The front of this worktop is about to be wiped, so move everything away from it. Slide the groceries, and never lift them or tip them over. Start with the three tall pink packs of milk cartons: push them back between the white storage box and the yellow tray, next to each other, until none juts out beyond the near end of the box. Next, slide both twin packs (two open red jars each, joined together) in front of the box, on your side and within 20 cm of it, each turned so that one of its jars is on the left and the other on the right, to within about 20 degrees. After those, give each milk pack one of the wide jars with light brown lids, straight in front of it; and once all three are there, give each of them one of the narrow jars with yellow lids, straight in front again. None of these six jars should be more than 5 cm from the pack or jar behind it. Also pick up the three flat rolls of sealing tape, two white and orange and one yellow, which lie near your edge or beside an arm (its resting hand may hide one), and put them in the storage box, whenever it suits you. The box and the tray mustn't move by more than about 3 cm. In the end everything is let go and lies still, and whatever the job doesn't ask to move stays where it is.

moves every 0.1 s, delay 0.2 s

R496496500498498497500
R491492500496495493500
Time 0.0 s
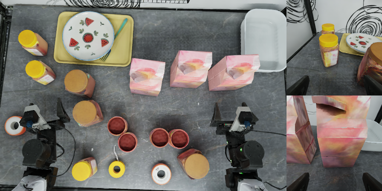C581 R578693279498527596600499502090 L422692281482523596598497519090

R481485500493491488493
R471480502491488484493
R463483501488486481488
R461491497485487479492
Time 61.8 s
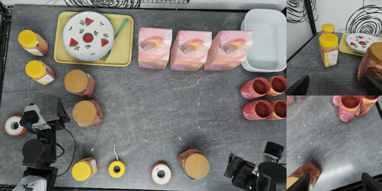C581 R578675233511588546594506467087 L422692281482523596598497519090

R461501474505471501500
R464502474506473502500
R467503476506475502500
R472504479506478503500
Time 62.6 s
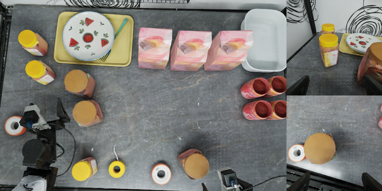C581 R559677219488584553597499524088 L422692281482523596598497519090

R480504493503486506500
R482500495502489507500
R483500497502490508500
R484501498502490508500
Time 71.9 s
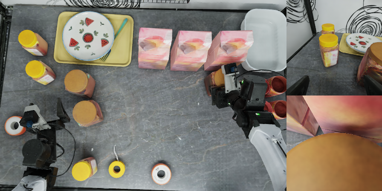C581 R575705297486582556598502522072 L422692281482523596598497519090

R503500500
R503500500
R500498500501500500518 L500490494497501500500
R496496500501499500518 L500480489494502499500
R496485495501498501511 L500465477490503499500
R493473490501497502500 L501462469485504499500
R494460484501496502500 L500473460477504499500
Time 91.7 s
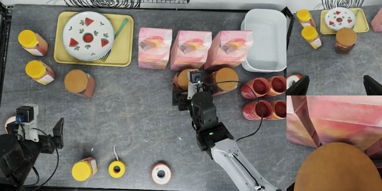C581 R543698298485560579599502517089 L434669267508568573599501489090

R509514465486500494500 L521526531500508499500
R509516469487500494500 L518523523500507500500
R510510468487500495500 L515522521501508500500
R511507464486501494500 L514521521501508500500
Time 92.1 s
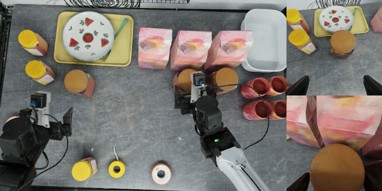C581 R543691295484559579598502518089 L439676276511569571599500485090

R510513467486501494500 L511518516501507500500
R510509466486501494500 L508513508500505500500
R512509465486502494500 L506505501501504500500
R519506461486504494500 L505503499501503500500
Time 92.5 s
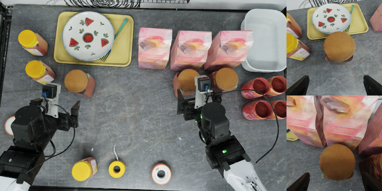C581 R544682290483558580598503518089 L442682281515569571598500480090

R524499459488506494500 L504504498
R528502460488507494500 L504505497
R532508460487508494500 L503505497
R535513460486509493500 L502504498
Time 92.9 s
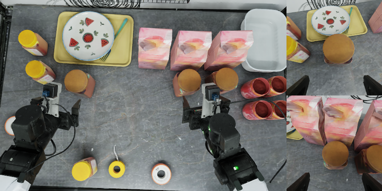C581 R547673282484557580599503517089 L443681282516568572598500479090

R538515459486509493500 L501502499
R531524467485507493500
R532525467485507493500
R533526466484507493500
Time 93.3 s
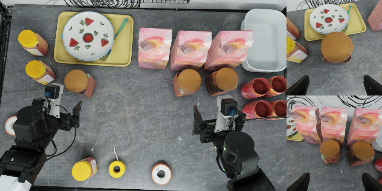C581 R553663273488555583599504512089 L443682282517568571597500477090

R538521461485508494500
R529522468486506494500
R528522468486505495500
R528524468484505494500
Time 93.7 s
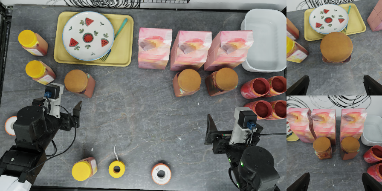C581 R562659266494554584600504505089 L443682282517568571597500477090

R534519464485506495500
R524518470486504495500
R522517471487503496500
R520516473487502497500
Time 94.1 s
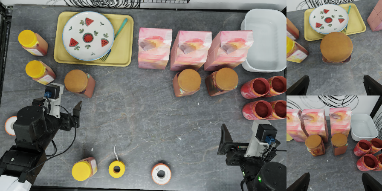C581 R571656258501555584600503497089 L443682282517568571597500477090

R521516472487503497500
R518515474487502498500
R512514477488500498500
R508517483488500499500
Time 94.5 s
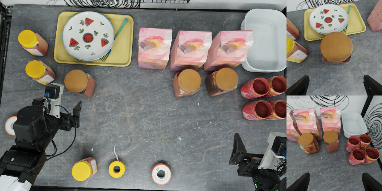C581 R578654251506554584600502492089 L443682282517568571597500477090

R505522485487499499500
R505524486487500499500
R506522486488501499500
R506523486489501500500
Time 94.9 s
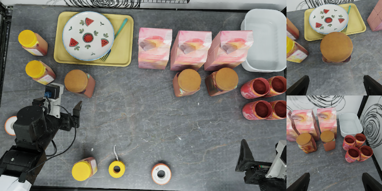C581 R581652248508554584599501490089 L443682282517568571597500477090

R506524486488501500500
R506526486488501500500
R504528488487500500500
R502528490487500501500
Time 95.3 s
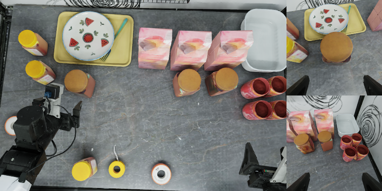C581 R583651245510553584599501487089 L443682282517568571597500477090

R500530492486499501500
R499530492486499501500
R499530492486499501500
R499529492486500501500
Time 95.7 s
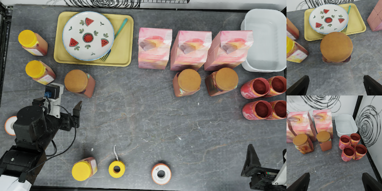C581 R584651244511552585599501487089 L443682282517568571597500477090

R500527493488500501500
R500521495490500500500
R500513496494500500500
R500504498
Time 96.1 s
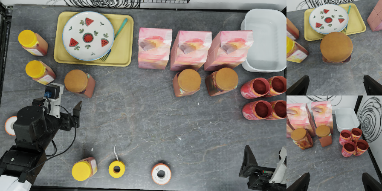C581 R584655244510558581599500487089 L443682282517568571597500477090

hold
hold
R500498501
R500498501
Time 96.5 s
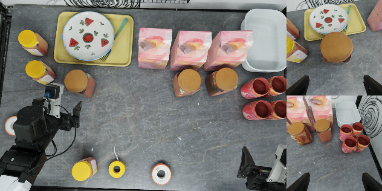C581 R584659242510562577599500487089 L443682282517568571597500477090

R501498501
R501498501
R500498501
R499498501
R500498501
R501498501
R501498501
R501498501
hold
L502510507
L504520515
L506531522
L506535527
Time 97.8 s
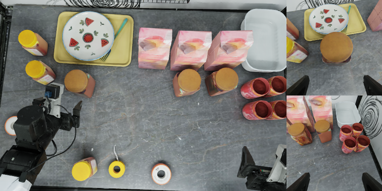C581 R584659243510562578599500487089 L444684282517569571597500477090

L505521523503500499500
L505517525505500499500
L505518527506500499500
L504515522505500499500
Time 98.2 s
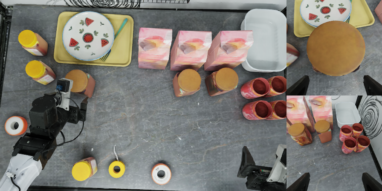C581 R584658243510562578599500487089 L445696287517572567597500476090

L504514518503500499500
L504508516504500499500
L504510517504500499500
L504513516503500499500
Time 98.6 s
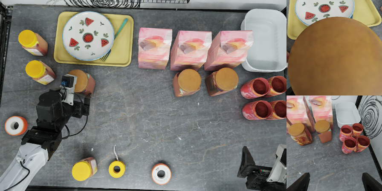C581 R584658243510562578599500487089 L446703292517571568597500476090

L503506513504499499495
L502499511504499499495
L502494509504499499495
L501496506502499499495
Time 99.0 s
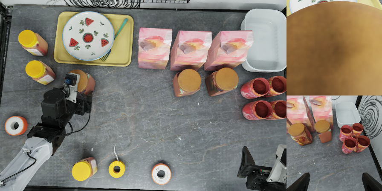C581 R584658243510562578599500487089 L447708295517571569597500476087

L501497505502500499495
L501498505501500499495
L501498504501500499495
L500498503501499500495
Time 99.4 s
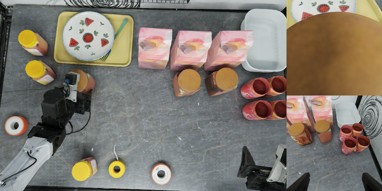C581 R584658243510562578599500487089 L447707296517569570597500476080

L500497504501500500495
L500496504501500500495
L501497503501500500495
L500499501500500500495
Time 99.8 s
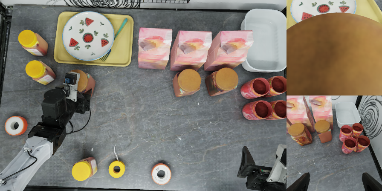C581 R584658243510562578599500487089 L447707296517569570597500476074

L500499501500500500495
L500499501500500500495
L510500501500500500508
L521501502
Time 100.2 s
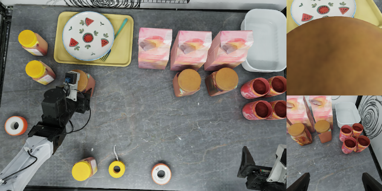C581 R584658243510562578599500487089 L448707296518569570597500476072

L535501502
L544501502
L534501500
L533500500
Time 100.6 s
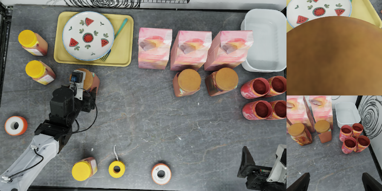C581 R584658243510562578599500487089 L452707297516569571597501477072

L532500500
L527500501
L533500500
L535500500
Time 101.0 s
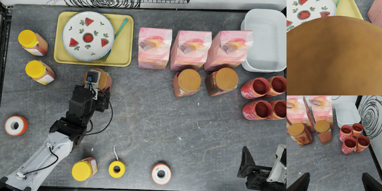C581 R584658243510562578599500487089 L466707298517569570597501475072

L528500501
L532500500
L534500500
L527500501
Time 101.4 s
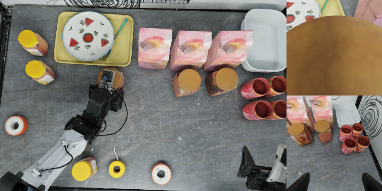C581 R584658243510562578599500487089 L477707298518569570597501475072

L532500500
L534499500
L527499501
L531499500
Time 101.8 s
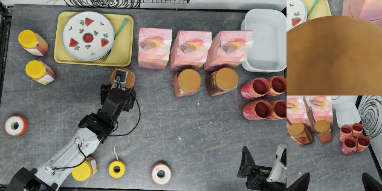C581 R584658243510562578599500487089 L486707298518569570597501474072

L530499500
L526499501
L526499500
L521499499
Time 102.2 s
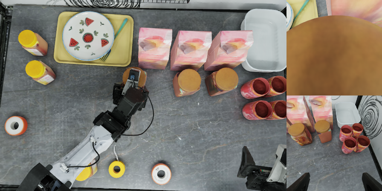C581 R584658243510562578599500487089 L498707299518569570597501475072

L520499501
L517499500
L513499500
L510499500
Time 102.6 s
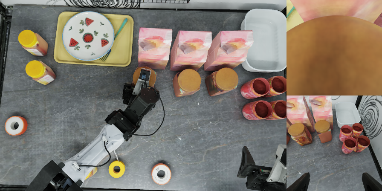C581 R584658243510562578599500487089 L506707299518569570597501475072

L509499500
L509499500
L509499499
L510499499
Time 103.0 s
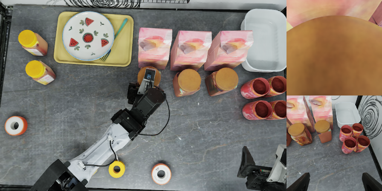C581 R584658243510562578599500487089 L509707299517569570597501476072

L509499499
L506499499
L503499499
L501499499
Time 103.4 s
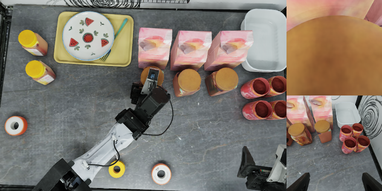C581 R584658243510562578599500487089 L512707299517569570597501476072

hold
hold
hold
hold
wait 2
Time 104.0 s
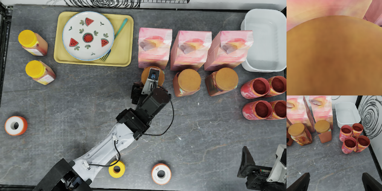C581 R584658243510562578599500487089 L512707299517569570597501476072

hold
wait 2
L498499502501499500518
L496498504501498500518
L494489497501498501511
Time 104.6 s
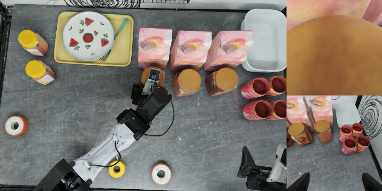C581 R584658243510562578599500487089 L513707299517569570597501476075

L491482489
L489472480
L488462473500499500500
L485458470
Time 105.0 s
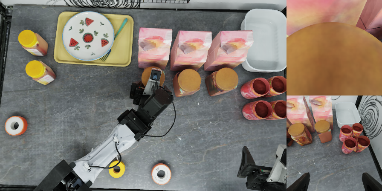C581 R584658243510562578599500487089 L514705298517568571597501476089

L483461470
L482468469497499502500
L481474468496500504500
L473484464496507504500
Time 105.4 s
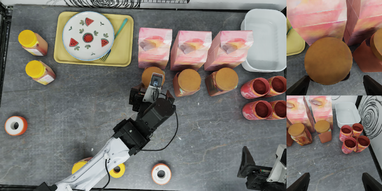C581 R584658243510562578599500487089 L514689291520565573597499475089

L467490461498514503500
L462497458498519502500
L467495461500522499500
L473494469502520498500
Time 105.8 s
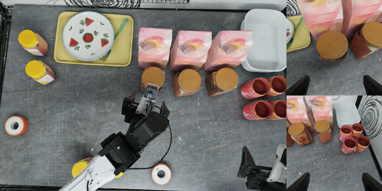C581 R584658243510562578599500487089 L508682280524567570595500467089

L475495470502520497500
L476498468502521497500
L474500466502521498500
L473500464502521498496
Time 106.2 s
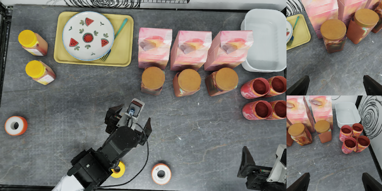C581 R584658243510562578599500487089 L498680270538566565587499451089

L474500463502522498496
L474502462501522498500
L473506460501522498500
L472510457500523499500
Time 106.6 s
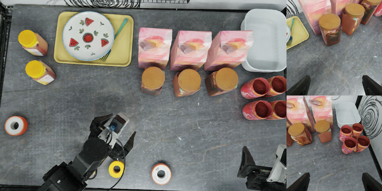C581 R584658243510562578599500487089 L488677261550562560578498437086

L472514455498523500500
L473515453498524500500
L475517451497526500500
L476519450497526500500
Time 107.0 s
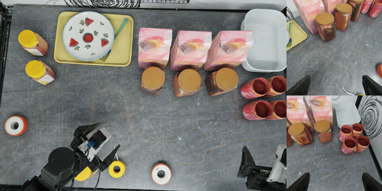C581 R584658243510562578599500487089 L477675252561558554567499426086

L477520448496527500500
L479520447496528499500
L482520447496528497500
L493517456496523496500
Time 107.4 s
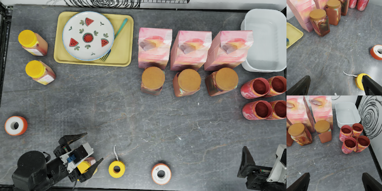C581 R584658243510562578599500487089 L466676244568557545554502416086

L498513458497522495500
L499510462498521494500
L495509465497518494500
L497506469498516493500
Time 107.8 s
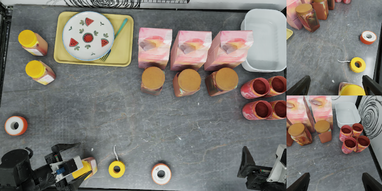C581 R584658243510562578599500487089 L460679236574558533539503408086

L501500472499515492500
L502497475500513492500
L504496479499509492500
L505497481499508492500
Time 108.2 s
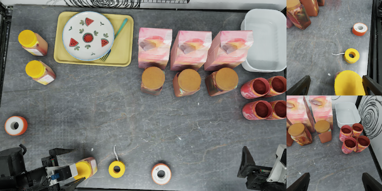C581 R584658243510562578599500487089 L456683231577559524528502404086

L505498482499508492500
L503500484498508491500
L503499484498508491500
L505497486498506491500
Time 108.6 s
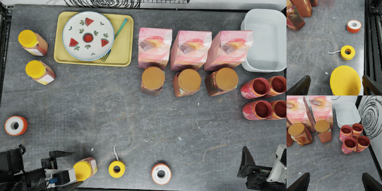C581 R584658243510562578599500487089 L455684228579559518520504402086

L507494487499503491500
L507491489499501492500
L507491490497499491500
L507492490496499491500
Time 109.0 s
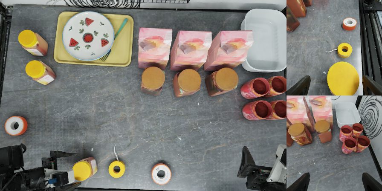C581 R584658243510562578599500487089 L454686227580559513513503401086

L507492491496498491500
L507493491496499492500
L506495493496499494500
L504499494496499496500
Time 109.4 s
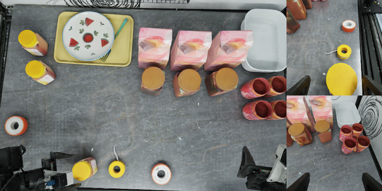C581 R584658243510562578599500487089 L454685226582556513513503401086

L502501496497499498500
L501502497
hold
hold
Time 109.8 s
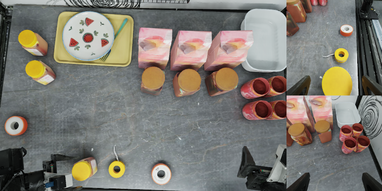C581 R584658243510562578599500487089 L456684225584553512514500401086

hold
hold
hold
hold
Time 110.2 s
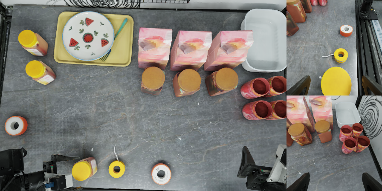C581 R584658243510562578599500487089 L456684224584553512514500401086

hold
hold
hold
L499512503
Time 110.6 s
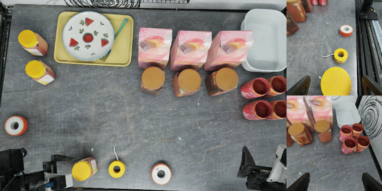C581 R584658243510562578599500487089 L456684224584553512515499401086

L499523504
L499533505
L499536507
L498537509504501502500
L498537510505501502500
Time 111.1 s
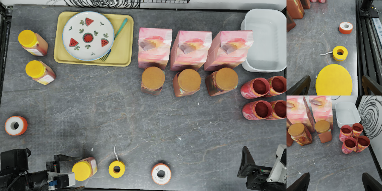C581 R584658243510562578599500487089 L456691223584552511515496401086

L497533509506500502500
L497530508507500502500
L498525507507501502500
L498523507507501502500
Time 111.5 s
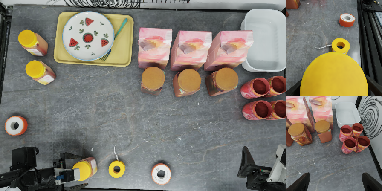C581 R584658243510562578599500487089 L456702223585552509515493401086

L498515507506501502495
L498508506506501502495
L498503507506501502495
L498502504504501501495
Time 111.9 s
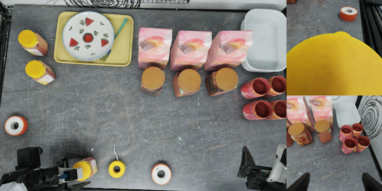C581 R584658243510562578599500487089 L456709223585552510515495401083

L499501503503501501495
L499501502502501501495
L499501501502501501495
L499501501501501501495
